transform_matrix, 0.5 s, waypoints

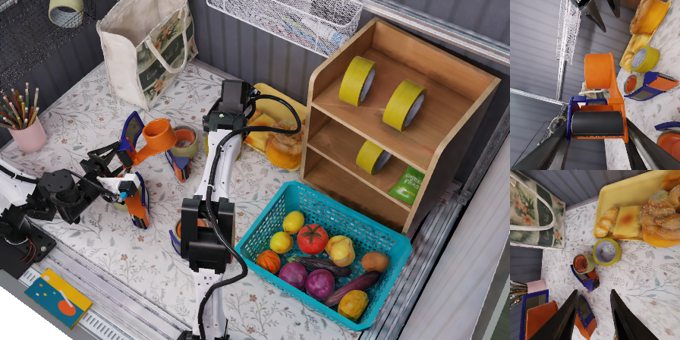R 440 -37 207, 43 48 -76, 9 -86 -49, 43. L 246 123 194, 100 -3 1, 0 -30 -96, 61. Camera -249 -593 1248, 49 33 -81, 55 -83 -1
right matrix: 0.897 0.093 0.432 0.440 -0.142 -0.865 0.482 -0.037 0.418 -0.493 -0.763 0.207; gripper: 0.043
left matrix: -0.027 0.001 1.000 0.246 -0.955 -0.295 -0.026 0.123 0.295 -0.955 0.009 0.194; gripper: 0.061

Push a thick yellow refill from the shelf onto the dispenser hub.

right matrix: 0.905 0.136 0.404 0.467 0.091 -0.987 0.130 -0.035 0.416 -0.081 -0.906 0.134
left matrix: -0.027 -0.016 1.000 0.246 -0.962 -0.272 -0.030 0.126 0.273 -0.962 -0.008 0.183; gripper: 0.019
